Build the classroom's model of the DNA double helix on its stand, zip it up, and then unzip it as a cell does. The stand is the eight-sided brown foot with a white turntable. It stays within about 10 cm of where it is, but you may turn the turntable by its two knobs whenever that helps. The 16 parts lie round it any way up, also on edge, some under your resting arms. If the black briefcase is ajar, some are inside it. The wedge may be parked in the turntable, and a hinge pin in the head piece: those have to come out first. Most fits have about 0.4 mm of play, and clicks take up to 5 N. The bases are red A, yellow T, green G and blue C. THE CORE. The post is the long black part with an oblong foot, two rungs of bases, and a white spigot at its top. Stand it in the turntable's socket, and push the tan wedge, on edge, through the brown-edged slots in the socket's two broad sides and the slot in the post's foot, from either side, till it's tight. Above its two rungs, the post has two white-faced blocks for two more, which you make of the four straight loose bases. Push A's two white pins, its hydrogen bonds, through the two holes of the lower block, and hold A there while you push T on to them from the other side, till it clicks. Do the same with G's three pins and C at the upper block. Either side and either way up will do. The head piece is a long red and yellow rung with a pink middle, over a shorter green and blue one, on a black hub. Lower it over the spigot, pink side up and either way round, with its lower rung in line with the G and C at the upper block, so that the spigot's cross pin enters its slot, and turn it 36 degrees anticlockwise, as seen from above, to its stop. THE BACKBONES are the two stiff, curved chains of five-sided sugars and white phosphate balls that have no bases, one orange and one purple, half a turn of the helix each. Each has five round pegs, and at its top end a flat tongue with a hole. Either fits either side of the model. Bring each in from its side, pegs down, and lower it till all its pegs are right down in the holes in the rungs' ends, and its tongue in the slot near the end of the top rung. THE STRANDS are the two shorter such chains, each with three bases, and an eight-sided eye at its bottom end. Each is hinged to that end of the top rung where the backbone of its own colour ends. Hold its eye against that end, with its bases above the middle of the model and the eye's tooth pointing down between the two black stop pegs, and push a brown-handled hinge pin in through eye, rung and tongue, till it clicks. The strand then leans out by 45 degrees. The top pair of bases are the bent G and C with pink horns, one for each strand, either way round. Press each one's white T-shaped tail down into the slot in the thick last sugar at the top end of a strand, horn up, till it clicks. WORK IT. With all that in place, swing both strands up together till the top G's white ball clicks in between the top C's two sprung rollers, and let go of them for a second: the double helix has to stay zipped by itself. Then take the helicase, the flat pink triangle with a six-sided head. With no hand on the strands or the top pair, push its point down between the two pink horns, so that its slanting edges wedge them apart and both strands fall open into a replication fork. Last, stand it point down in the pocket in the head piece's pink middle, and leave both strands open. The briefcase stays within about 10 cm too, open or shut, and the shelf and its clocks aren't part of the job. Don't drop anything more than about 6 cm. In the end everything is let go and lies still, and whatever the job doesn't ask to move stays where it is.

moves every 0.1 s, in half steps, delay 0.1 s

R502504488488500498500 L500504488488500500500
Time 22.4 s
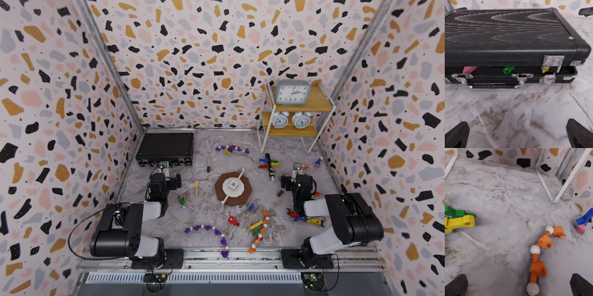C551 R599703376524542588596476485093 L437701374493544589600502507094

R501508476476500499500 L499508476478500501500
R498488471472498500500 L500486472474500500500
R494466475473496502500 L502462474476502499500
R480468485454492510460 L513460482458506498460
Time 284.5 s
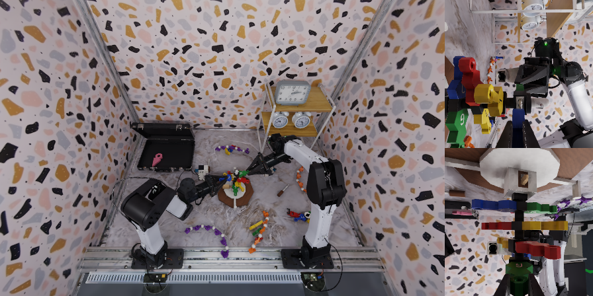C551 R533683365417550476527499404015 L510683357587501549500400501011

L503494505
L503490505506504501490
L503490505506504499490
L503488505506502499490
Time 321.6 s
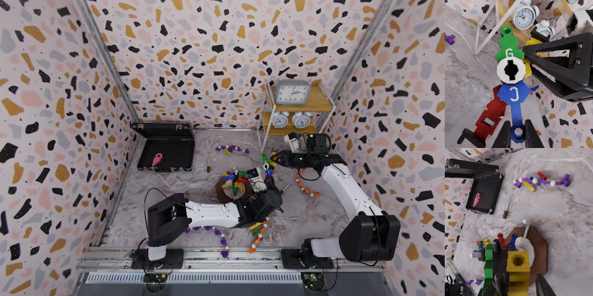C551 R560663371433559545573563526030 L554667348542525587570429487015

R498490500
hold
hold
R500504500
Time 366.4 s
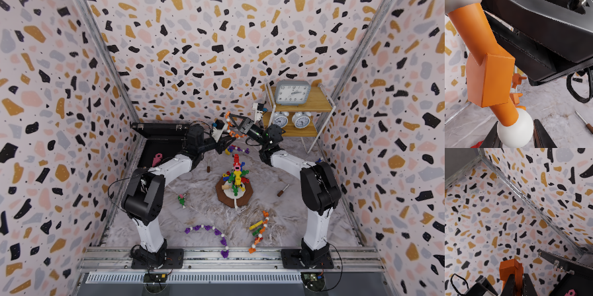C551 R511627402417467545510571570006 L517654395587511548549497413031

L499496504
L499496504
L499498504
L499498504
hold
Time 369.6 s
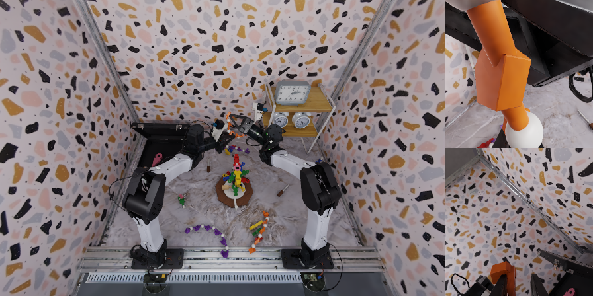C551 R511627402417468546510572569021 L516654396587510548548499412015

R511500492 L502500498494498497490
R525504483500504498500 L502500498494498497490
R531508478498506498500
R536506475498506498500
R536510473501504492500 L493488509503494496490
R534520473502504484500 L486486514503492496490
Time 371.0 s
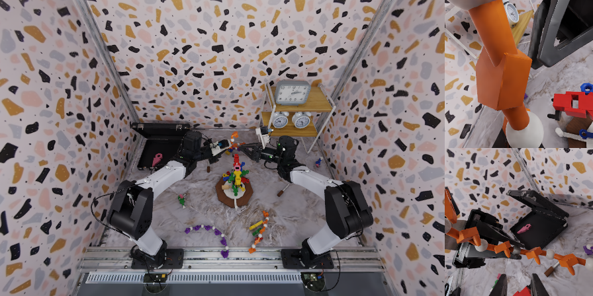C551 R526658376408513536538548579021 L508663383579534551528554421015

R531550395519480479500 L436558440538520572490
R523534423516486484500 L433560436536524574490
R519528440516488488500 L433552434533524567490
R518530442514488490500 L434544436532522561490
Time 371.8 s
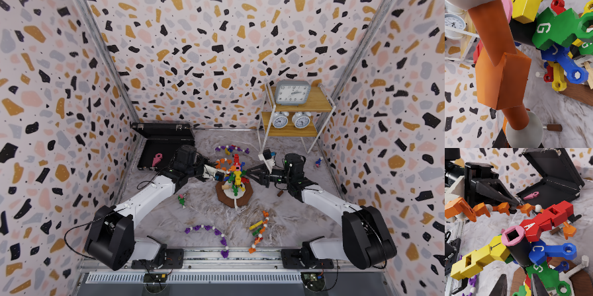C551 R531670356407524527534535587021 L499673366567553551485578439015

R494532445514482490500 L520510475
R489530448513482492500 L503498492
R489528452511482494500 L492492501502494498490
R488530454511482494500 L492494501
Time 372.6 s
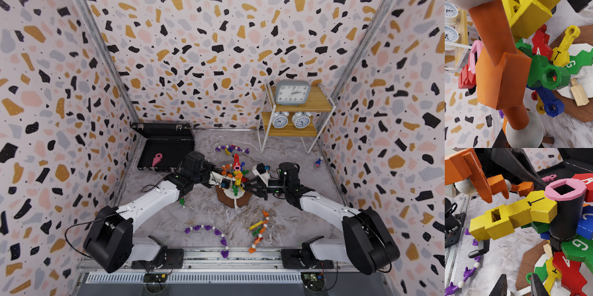C551 R527680345406531515524526594021 L504675361568554551484578439015

R500510484504494499500 L496504497
R502508486 L498506500
R502506488
R502506488
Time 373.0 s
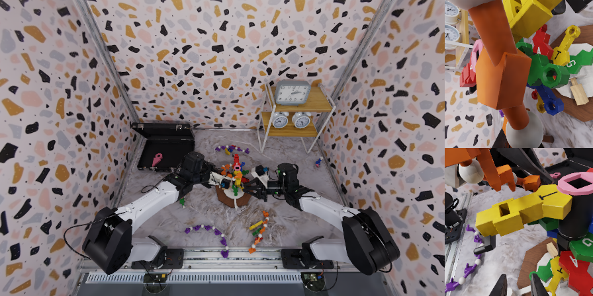C551 R527681344406532514522524594021 L504675361567554551484578439015

R501504490
R499500492
R499496494
R499492496
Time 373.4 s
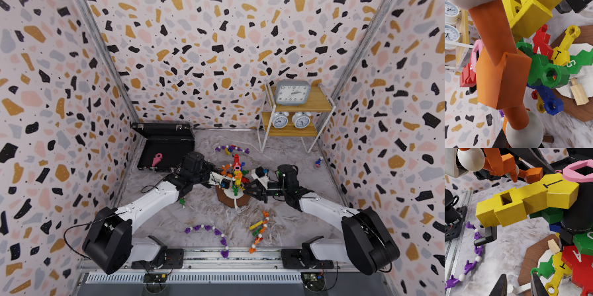C551 R527682343407533513522524594021 L504675361567554551484578439015

R498492498
R500494498
hold
hold
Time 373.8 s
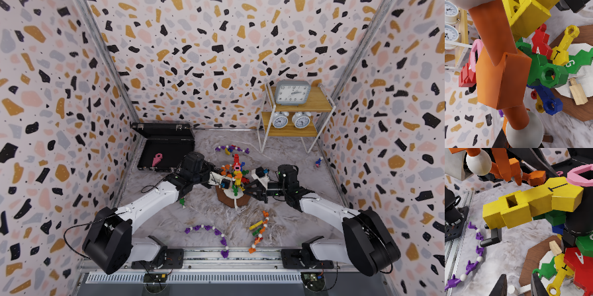C551 R527681342406532513521524595021 L504675361567554551484577439015

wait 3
L500504500
L500510498501500496490
L500512498
L500518498
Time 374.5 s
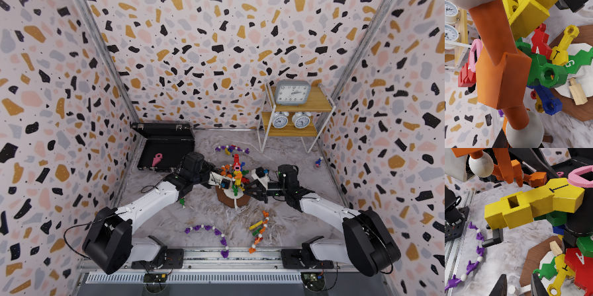C551 R527681342406532513521524595021 L504676361567554551484577439015

L502516500
L502512502501502496490
L502508502
L502504502
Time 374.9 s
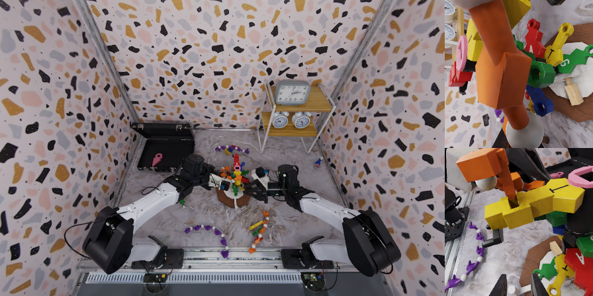C551 R527681342406532513521524595021 L504678360567554550484577438015

hold
hold
L500504500
L502504500
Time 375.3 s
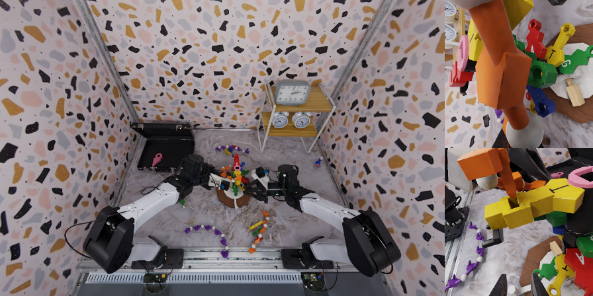C551 R527681342406532513521524595021 L504678361568553550485577439015

hold
hold
hold
hold
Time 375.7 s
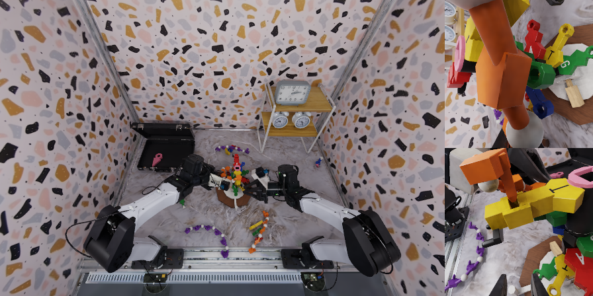C551 R527681342406532513521524595021 L504679361569553550485577438015

L498500500
L498502500500502502490
L498504500
L500506500
L500508500
L500510500501502504490
L500510500
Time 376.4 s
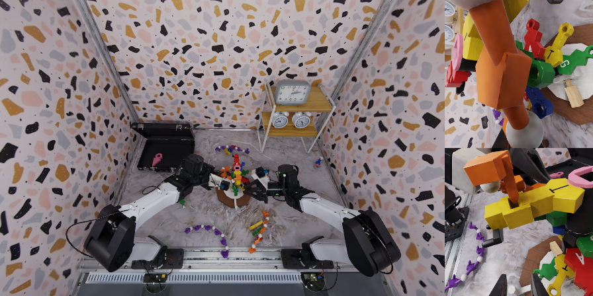C551 R527681342406532513521524595021 L504679361569553549485577438015

L500512500
L500512500501502504490
L500512500501504504490
L500510500501504504490
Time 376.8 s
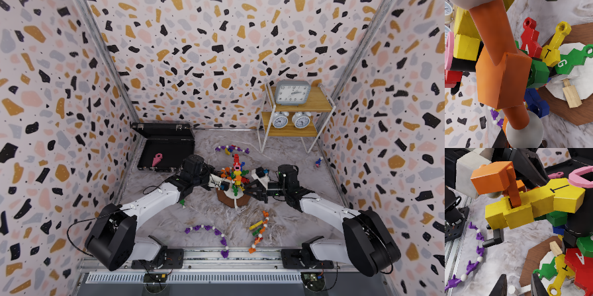C551 R527681342406532513521524595021 L504681361568554549485577437015

L498512500501502506490
L498512500501502506490
L498510500
L498510500
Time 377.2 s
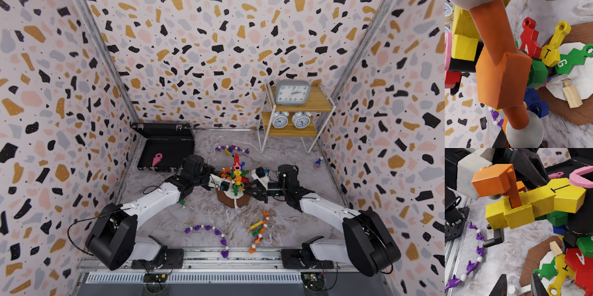C551 R527681342406532513521524595021 L504681361569554549484577438015

L498510500
L498510500
L498510500
L498508498
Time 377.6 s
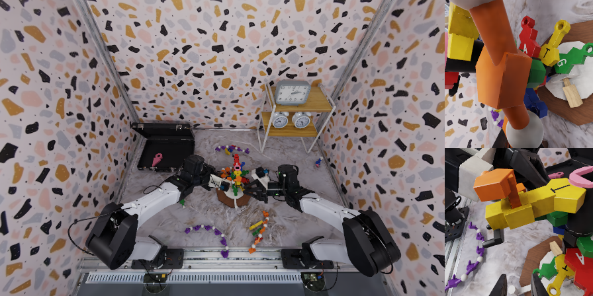C551 R527681342406532513521524595021 L504681361568554549483577439015

L498504498
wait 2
L496510497498500502490
L497516495495500503490
L495522495
L495528493493500503490
L493532493493500505490
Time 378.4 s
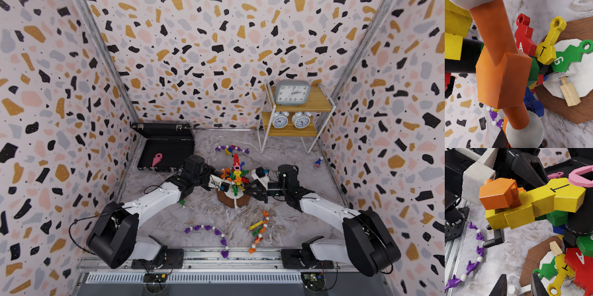C551 R527681342406532513521524595021 L504682361568555548481577439015

L493536493491498507490
L491536491491498507490
L490538488489498508490
L490536488489498508490
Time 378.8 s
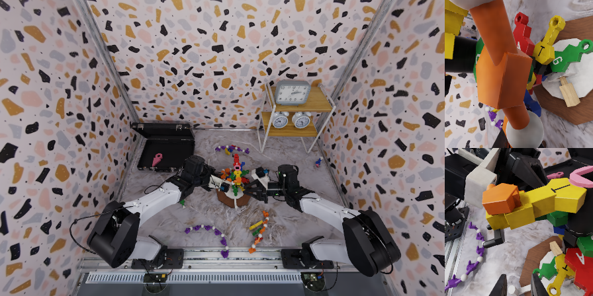C551 R527681342406532513521524595021 L504683361568555548481577439015

L490536488489498508490
L490536488489498508490
L490534488489498508490
L490534488489498508490
L490534488489498508490
L490534488489498506490
L490534488489498506490
L492530489491500507490
L492530489491500507490
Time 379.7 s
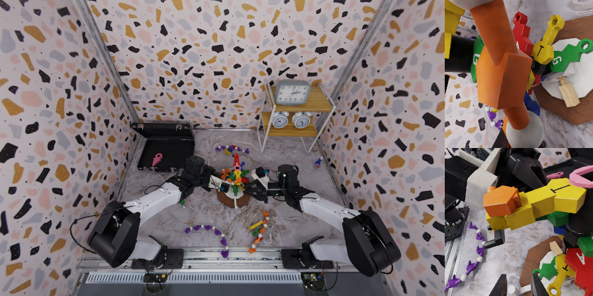C551 R527681342406532513521524595021 L504684361568555548481577439015

L492530489491500507490
L492528489491500507490
L492528489489500506490
L492528489489500506490
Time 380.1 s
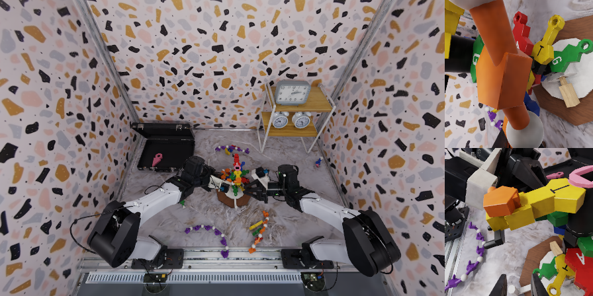C551 R527681342406532513521524595021 L504684361568555548482577439015

L492528489491500507490
L492528489491500507490
L492528489491500507490
L492528489489500506490
L492528489489500506490
L495520493493500505490
L497512495495500503490
L498506498498500502490
L500500500500500500490
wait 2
R528508516495512489500 L500500500500500500516
R558516533493522477500 L500500500500500500516
R590506549494534471500 L491490493502498498513
R609492560497538467500 L485460492511498492500
R624478548495540465500 L480454487514496490500
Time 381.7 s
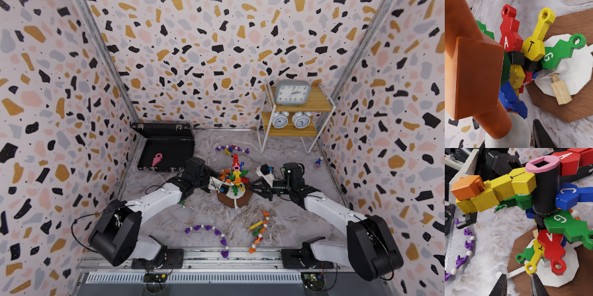C551 R536681348411539523534522591021 L503687360566558548480575437030

R634474536493540465500 L476450486516496490500
R640472508489540464500 L479448495516496490500
R639472490487538464500 L482446499516496488500
R632466471486538468500 L488444500518498488500
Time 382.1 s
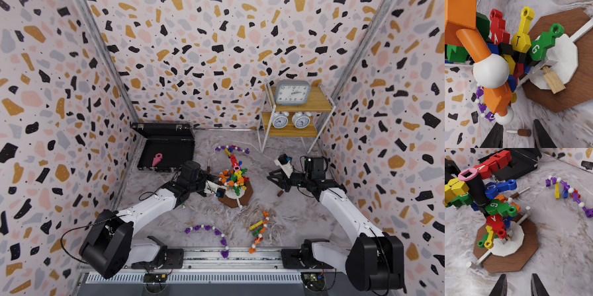C551 R558674356427551545558513580021 L498688355564559548481574435030

R623460463486536470500 L495428507524498485500
R603460458489532476500 L505414511526502486500
R583460459491526480500 L510412512526504488500
R560472462492520487500 L516410512526506488500
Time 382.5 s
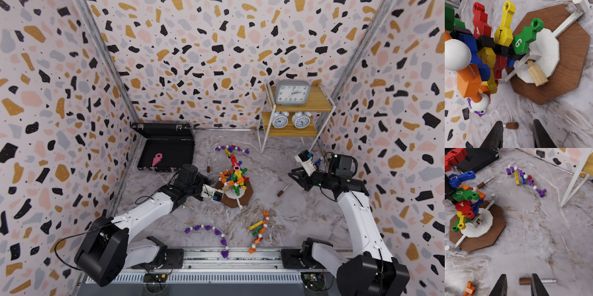C551 R578665354446560559576503565021 L495690352562563547480571433030

R543476466491516491500 L520402513528506486500
R524488473493508495500 L526392516531508484500
R511494481492504497500 L530384518533508483500
R504498488494500499500 L534382517533510483500
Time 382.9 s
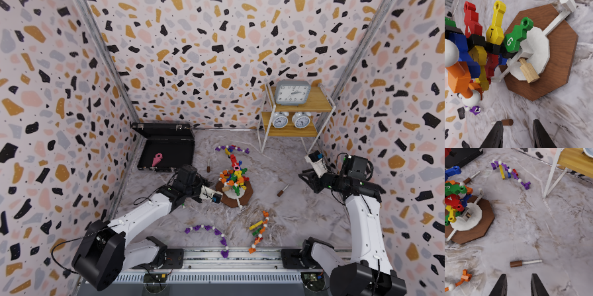C551 R585661351454563563581500559021 L493689350561565545477569431030

R501498494 L534384515533510483500
R503496496 L533390513535510485500
R503494496 L533394509535510485500
R502496498 L533400507533512485500
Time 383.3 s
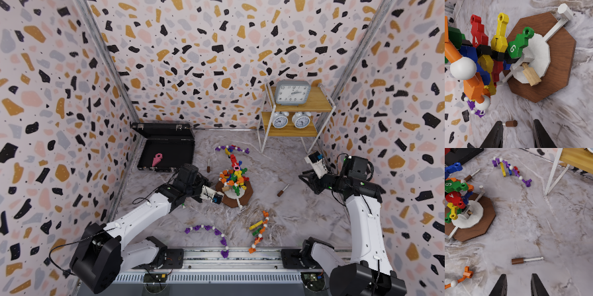C551 R585661350455564562581500559021 L495686348561566544474569433030

L533402507533512483500
L535402507533512483500
L536402505533512483500
L536404505533512485500
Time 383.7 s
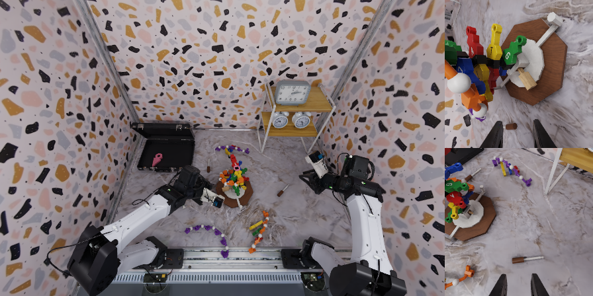C551 R585661349454564561581501559021 L496686344561567542469569435030

L533404507532512486500
L540418488536520491493
L547428466537526495493
L552448437539538498500
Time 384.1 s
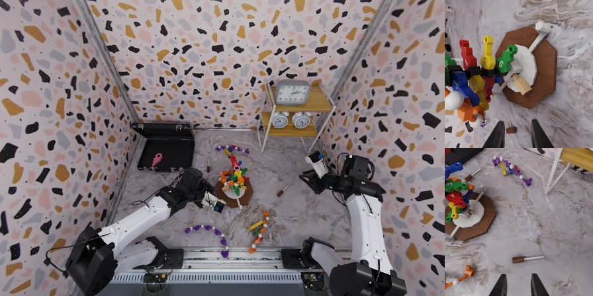C551 R585661349454565561581501559021 L499686339561569539459569441024

L548472420536542501500
L539490411534546505500
L539490413534546503500
L532486418535546499500
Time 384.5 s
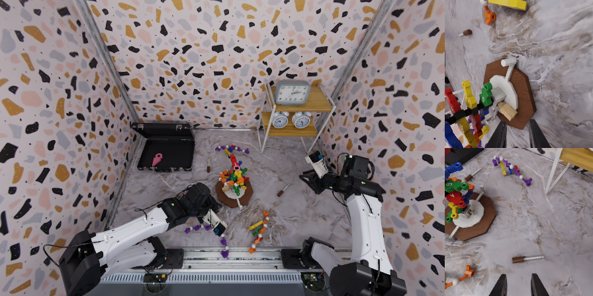C551 R585661349455565561581501559021 L502693320560575528437566458024

L530486421533546497500
L522486428533546495500
L520488430531546494500
L516490432529546492500
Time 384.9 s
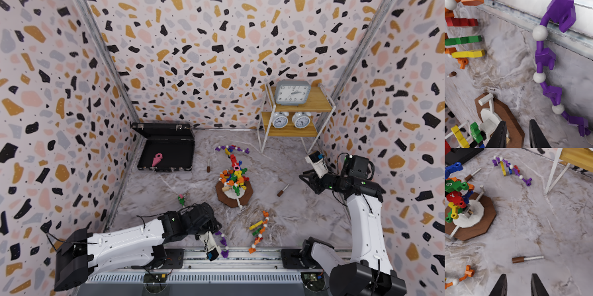C551 R585661349455565561581501559021 L501701306558579520423561479024

L516490432528546490500
L515490436524544487500
L517488438522544485500
L520482448517536480500
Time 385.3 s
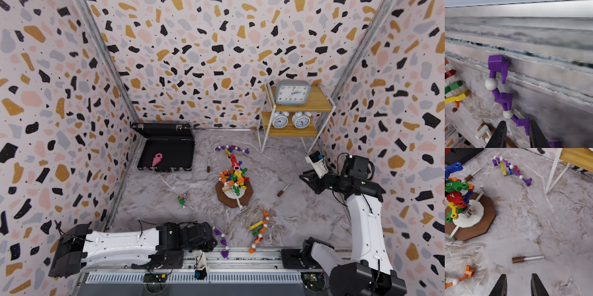C551 R585661349455565561581501559021 L496709293554583513416553506024

L524476457513532478500
L534462477508520475500
L542454488504512472500
L549446495502506470500
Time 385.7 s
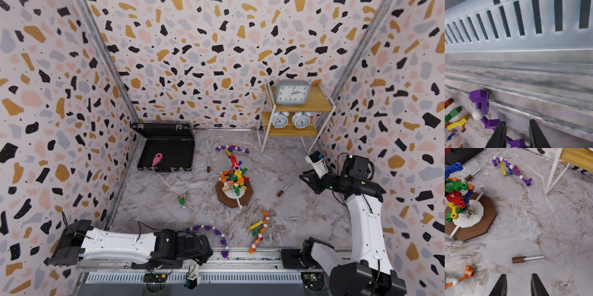C551 R585661349455565561581501559021 L492713287552585509416550522024

L549448495502504470500
L549446495500504470500
L549448495500504470500
L547450497500504472500
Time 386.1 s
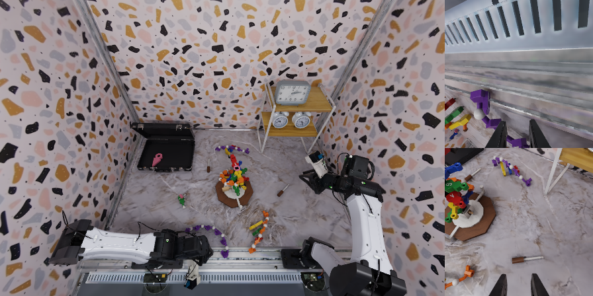C551 R585661349455564562581501559021 L493713287553584510416550523024

L541456496499502476500
L533464495499502482500
L525474496498502488500
L514486498497500493500
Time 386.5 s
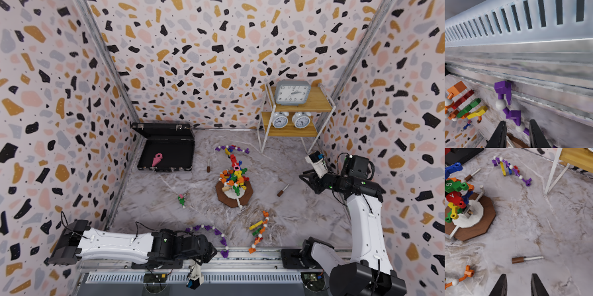C551 R585661349455564562581501559021 L498707287562578509423559524024

L504496499
hold
hold
hold
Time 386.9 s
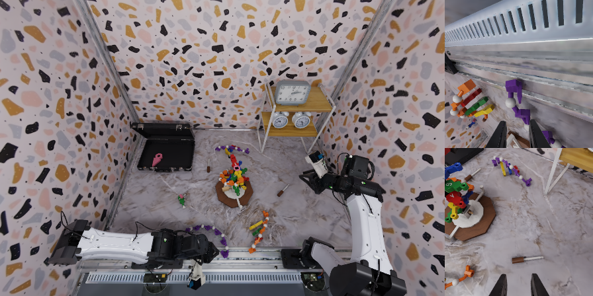C551 R585661349455564562581501559021 L499706286563577508424560524024

hold
hold
hold
hold
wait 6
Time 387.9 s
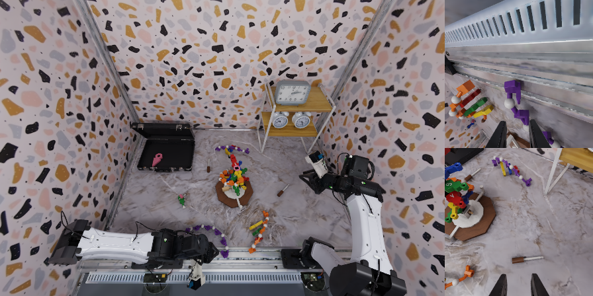C551 R585661349455564562581501559021 L498706286563577508423560524024

hold
L522502499499502492500
L538504500498504486500
L547502499498504484500
L536514501500504488500
L522520503501502494500
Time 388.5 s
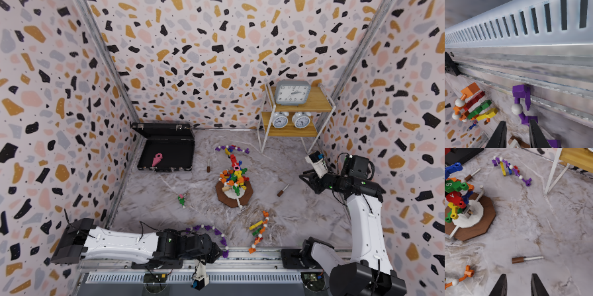C551 R585661349455564562581501559021 L503707286565576506425562523024

L511526506
L507526505500502500500
L503524505
L503522505502502500500
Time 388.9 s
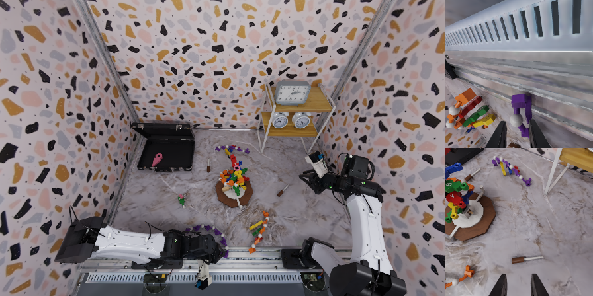C551 R585661349455564562581501559021 L505710286564577506424562522024

L499524504502502502500
L497526504
L495522505
L493516503
